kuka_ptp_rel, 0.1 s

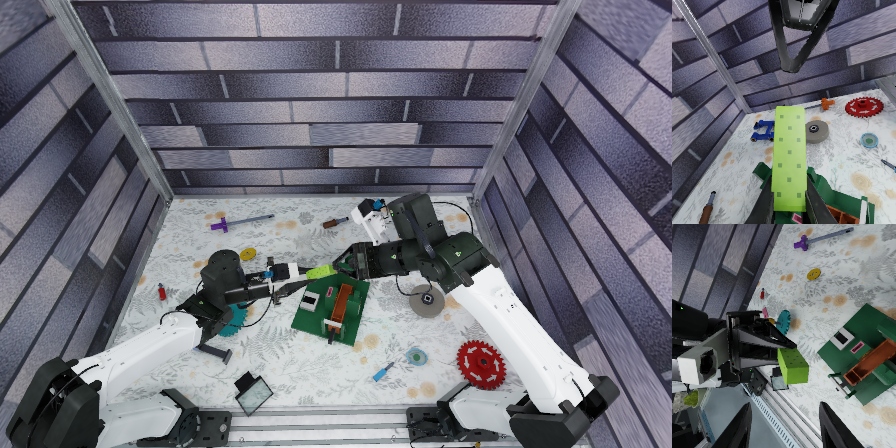R joints 32 73 87 -58 -29 24, 235 -65 345, 26 74 -62, 44 -66 -61, 50. L joints -32 71 38 24 42 27, 253 16 269, 27 -96 -11, -91 -21 -37, 20. Camera -115 -36 903, 63 -1 -78, -2 -100 0

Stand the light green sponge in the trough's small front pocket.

R: PTP_REL {A1 0.36, A2 0.43, A3 0.86, A4 0.02, A5 -0.19, A6 0.25}
R: GRIP(49.6)
L: PTP_REL {A1 0.98, A2 0.04, A3 -0.13, A4 0.75, A5 0.64, A6 -0.28}
L: GRIP(0.0)
